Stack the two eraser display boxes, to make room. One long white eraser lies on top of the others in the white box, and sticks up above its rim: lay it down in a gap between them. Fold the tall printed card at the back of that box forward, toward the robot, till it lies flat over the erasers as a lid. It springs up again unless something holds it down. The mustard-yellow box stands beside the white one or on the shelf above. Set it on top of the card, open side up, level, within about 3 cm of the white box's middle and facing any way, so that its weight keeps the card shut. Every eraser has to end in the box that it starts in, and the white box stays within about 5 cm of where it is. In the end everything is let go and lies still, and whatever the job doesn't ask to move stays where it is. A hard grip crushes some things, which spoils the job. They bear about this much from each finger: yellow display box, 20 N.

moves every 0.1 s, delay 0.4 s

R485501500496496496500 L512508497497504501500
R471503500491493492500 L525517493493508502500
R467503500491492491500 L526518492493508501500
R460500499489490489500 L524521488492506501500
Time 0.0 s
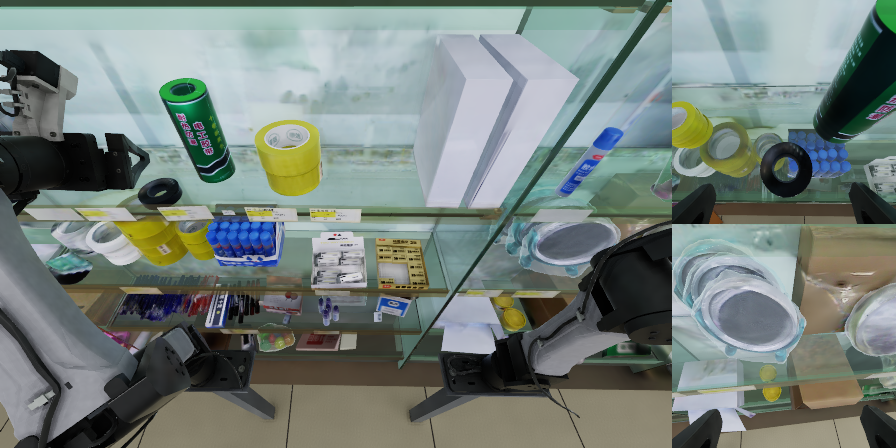C550 R653609313514553583599494488092 L416561333499554584600501501092

R455502500488488489500 L522524486491505501500
R458504501489489493500 L520522487492505501500
R455505501489488492500 L518524487491504501482
R453507499488488492500 L517528486490504502482
R457507499489489494500 L516524486491504501490
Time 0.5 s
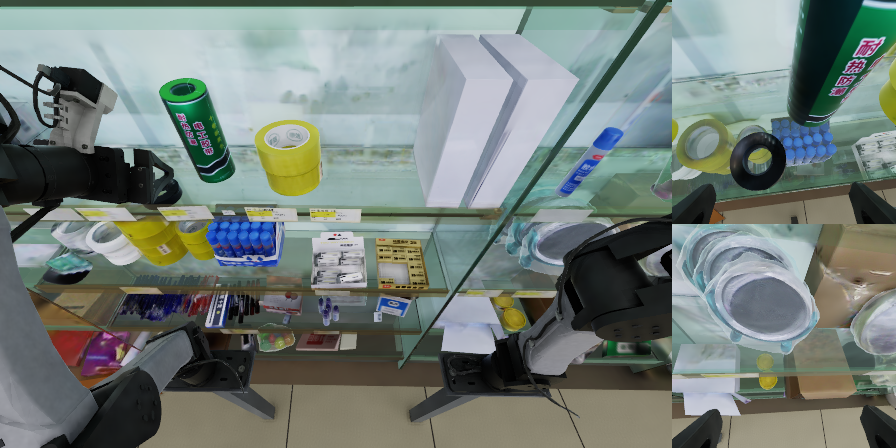C550 R644610312515561578598481496092 L428568331511561579599503483092

R455506499489488493500 L512525485493502501481
R453508499488487493500 L511528485493502502481
R457509499490488495500 L511526486494503501491
R456509498489487494500 L509527489496502501481
R454510497488486494500 L508530491498501501481
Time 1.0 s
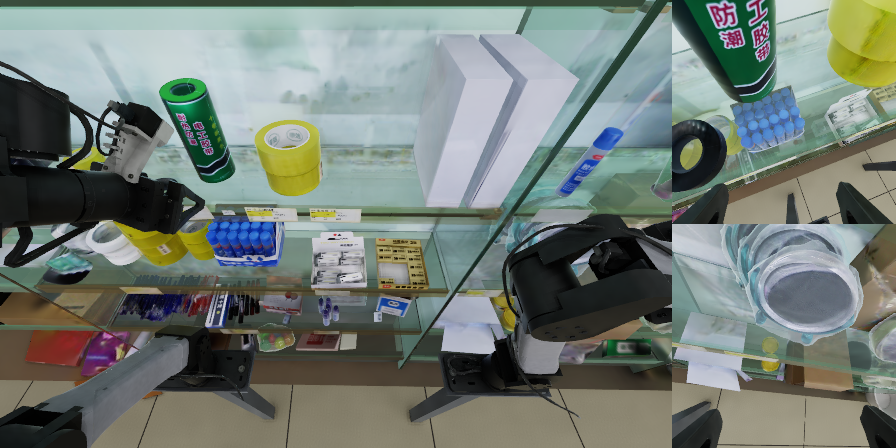C550 R628612312514570570593467514092 L439578325523570567594503465061

R459510498490488495500 L508526493499502500490
R457510497489487495500 L508524497502501499481
R456511496489486496500 L508525500504500498481
R460511497490487497500 L509523499504501497491
R460510495490486498500 L508524501505500496486
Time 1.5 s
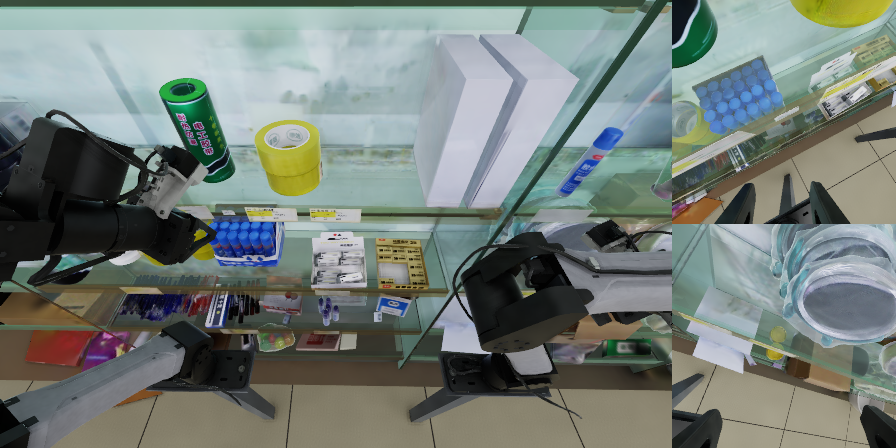C550 R615613313514576564586459531092 L446591318530577556587502451038

R460511495490485499500 L508525504507500495486
R465510494491488500500 L508523504506501496494
R467509493492491502500 L509523504506501496500
R469508492492493504500 L510525506507501495500
R474507493493495504500 L509523505506501495500
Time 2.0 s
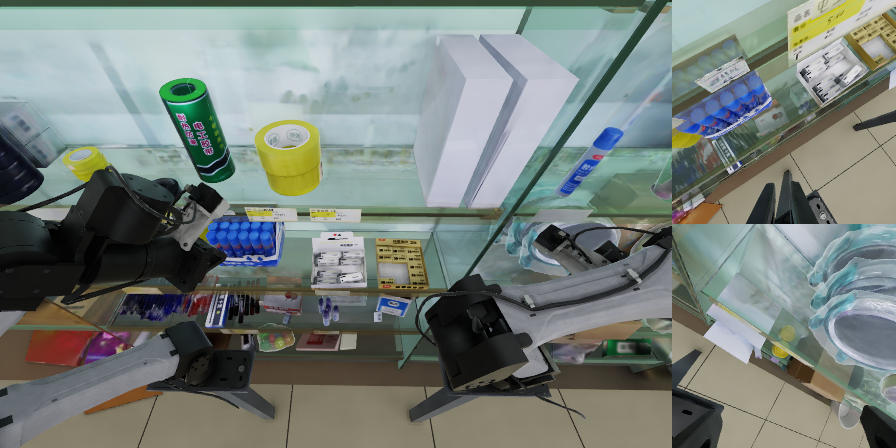C550 R601615313509581558572455552092 L449605316533577554584503445003

R475507493492497505500 L507525507507499494500
R477506493492499506500 L509525510507499493500
R483505494493501505500 L508523509506499494500
R486505494494506505485 L510522514506498494500
R486506496494507505485 L513523518507498494500
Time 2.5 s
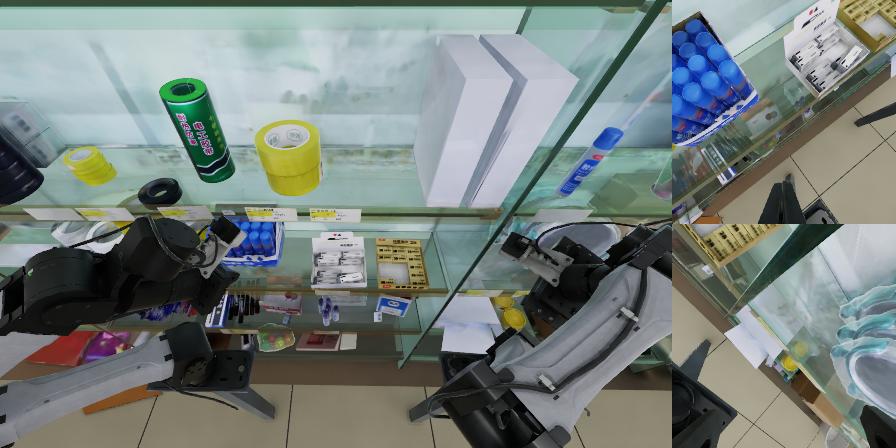C550 R589617313497585553560459569092 L451618315536576555580504441002

R488505498496506504492 L511520518506498494500
R490508500497509504500 L513518522506499494500
R490510502497511504500 L516515528506500493500
R490509503498509503500 L516512525506501494500
R490510505499512503500 L517511529505503495500
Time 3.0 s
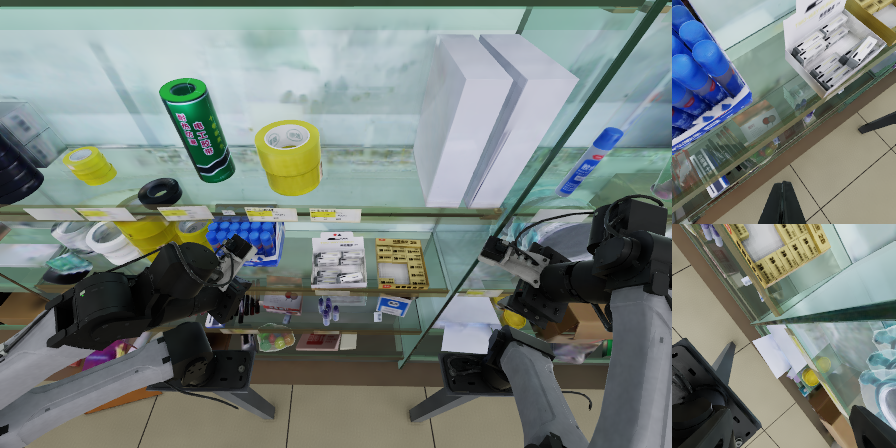C550 R578619311484589542555473579078 L453634319535574558583504444002

R489512507500515504500 L519510535505503494500
R489510508501513504500 L516508533505502494500
R486511510501516505500 L516506532505503494500
R481513512501518505500 L517500534507504493500
R472517513501518506500 L514499532507503493500
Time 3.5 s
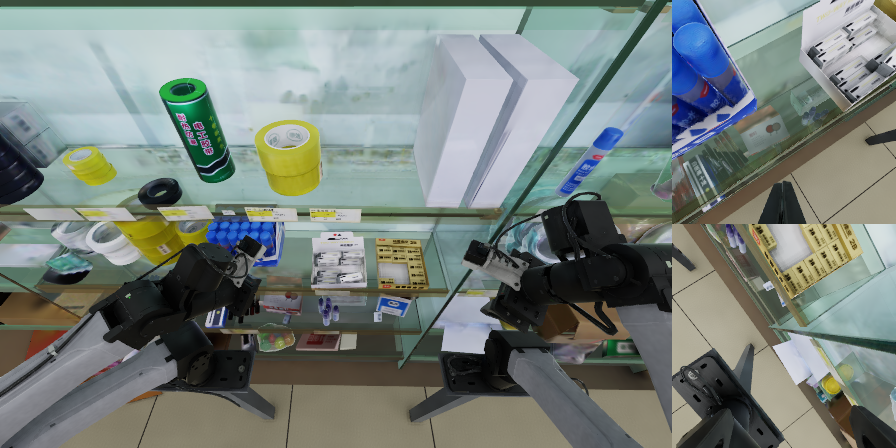C550 R570625309479592534555483582078 L454644329533573560586503449002

R468518517501522506500 L512500528506503494500
R477511520503522506500 L511494519507504494500
R473508523505523506500 L509491513507504495500
R468506524507523507500 L508492507506504496500
R463508522506520507500 L506496504504503498500
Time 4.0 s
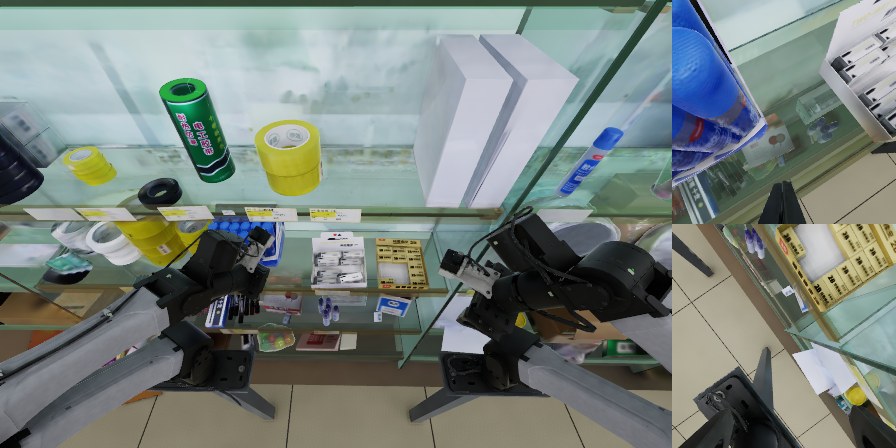C550 R561632307477593529560490579078 L456649338534573559587500450002

R460507524507522507500 L504497503503502498500
R458504527509524509500 L503498502502502499500
R453502527510523509500 L503498501
R464497524510520509500
R462493525511519511500
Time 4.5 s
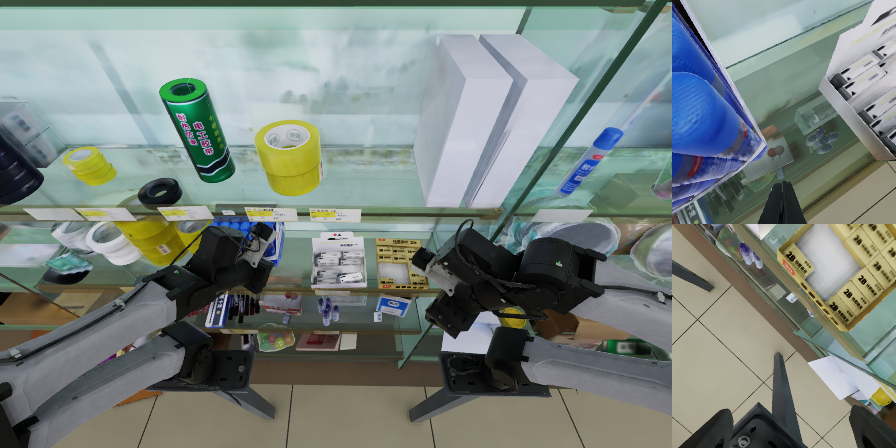C550 R550637311481593530574493567078 L458648341537570561586499449002

R457487527513520513500
R449488529513520512500
R458488525512517510500
R459488526512517511500
R458489527513517511500
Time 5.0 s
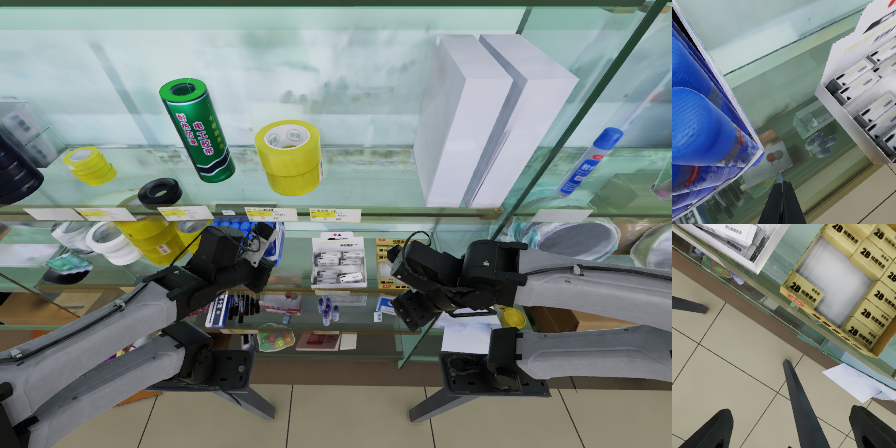C550 R537643315486592536585492552078 L459647341539568562585499447002

R455491528513517511500
R462491525512515510500
R469492524511513510500
R474493524511511509500
R477496522510509507500
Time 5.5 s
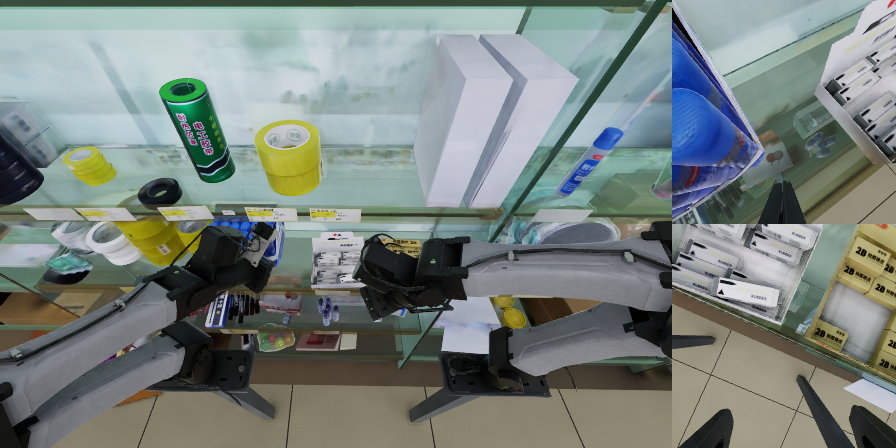C550 R521645322489589545593494535078 L459647341539568562585499447002

R480496521509508506500
R481493520509507506500
R483492519509506506500
R485492518508506506500
R486493517508506505500
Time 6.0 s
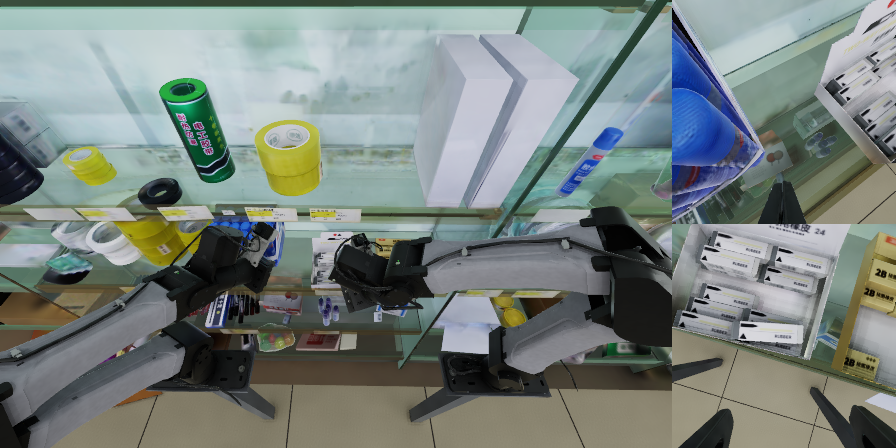C550 R514648326490586549596496527078 L459647341539568562585499447002

R486493517508506505500
R487492517508506505500
R489491516508505504500
R491489514507504504500
R493489513507504504500
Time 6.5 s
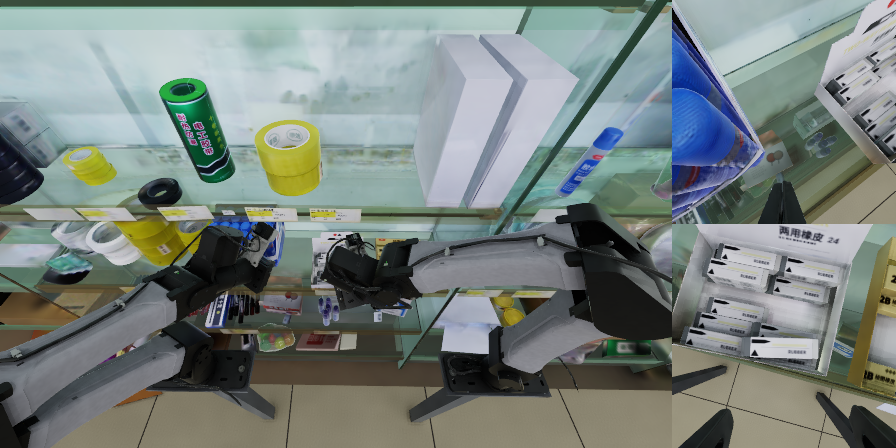C550 R511649328489585551597498525078 L459647341539568562585499447002

R494489513507504503500
R494489513507504503500
R495489513507504503500
R495491511506503503500
R498495507504503502500
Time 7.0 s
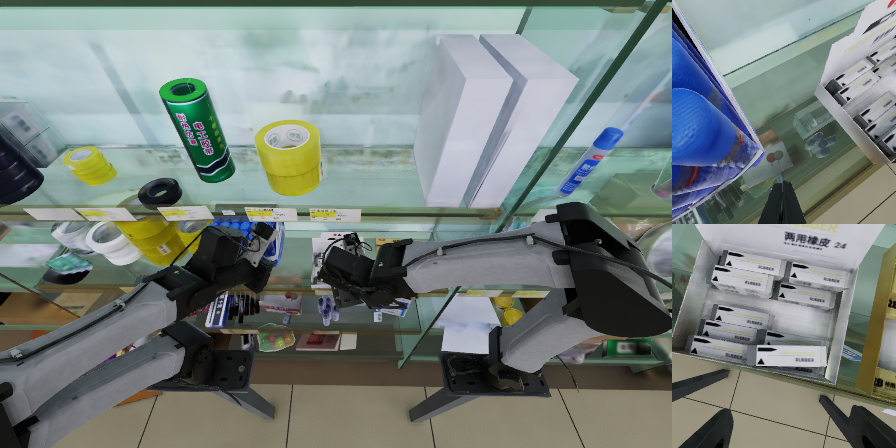C550 R510650328488585552597499524078 L459647341539568562585499447002

R499497504
R500499502
hold
hold
hold
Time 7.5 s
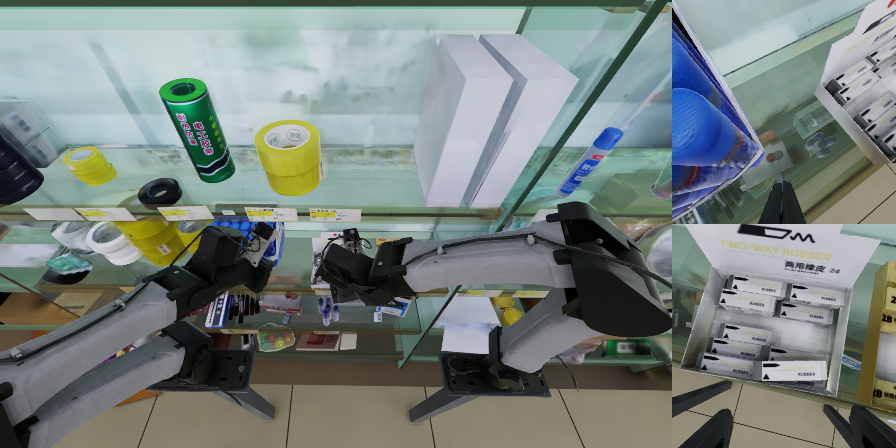C550 R509647331488581557598500521078 L459647341539568562585499447002

hold
R496505507499498498500
R492509514500496497500
R491509514500496498500
R491508512500496498500
R491507510499496499500
R492507510499497499500
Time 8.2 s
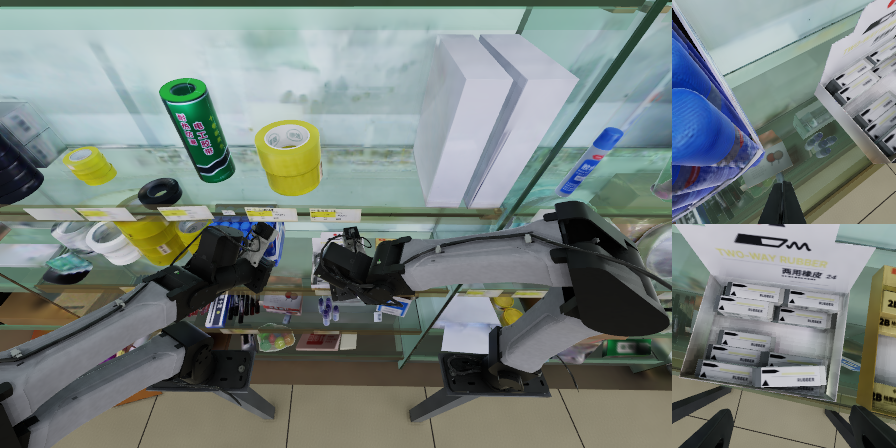C550 R508649335490581558598499518078 L459647341539568562585499447002

R494506508499497499500
R495507502498496499500
R495507499498496499500
R496506497498496499500
R497507497498496499500
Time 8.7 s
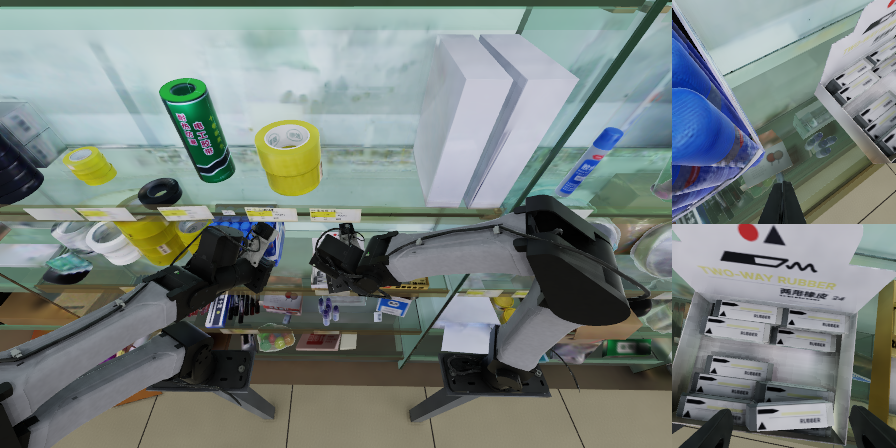C550 R507652340492581559598497517078 L459647341539568562585499447002

R498508496498496499500
R499509496498496499500
R501511495498496498500
R502510494497496497500
R503510494497496497500
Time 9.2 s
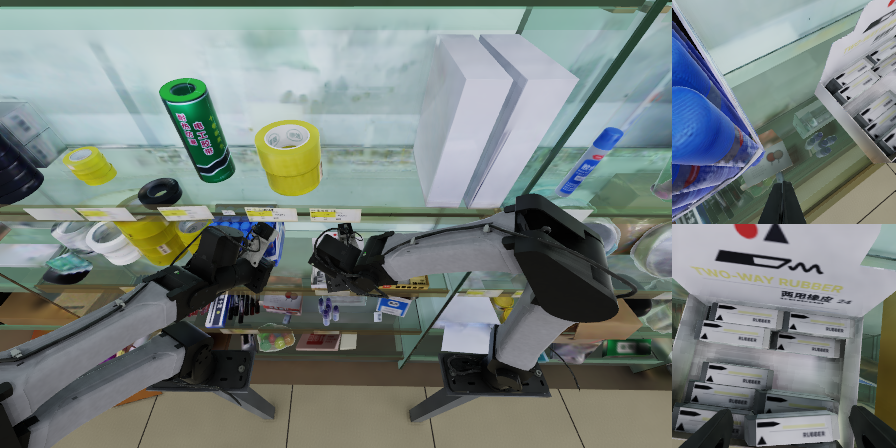C550 R506653340492580559598497517078 L459647341539568562585499447002

R504510493497496497500
R504509493497496497500
R504509493497496497500
R504509493497496497500
R504508494497496497500
